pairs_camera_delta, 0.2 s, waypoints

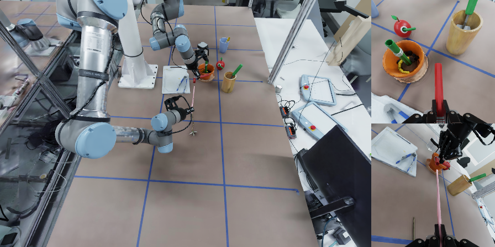R 33 -81 1137, 51 -25 82, 77 -29 -57, 7. L 80 -316 1288, 32 38 87, 41 77 -49, 16. Camera 1006, 0 -57 -82

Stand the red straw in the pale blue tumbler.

R: position x=+0 y=-3 z=+5 rotation rx=+0.1 ry=+0.5 rz=-1.0 grip=-7 | L: position x=+0 y=+6 z=+6 rotation rx=+0.0 ry=+0.1 rz=+0.0 grip=-16
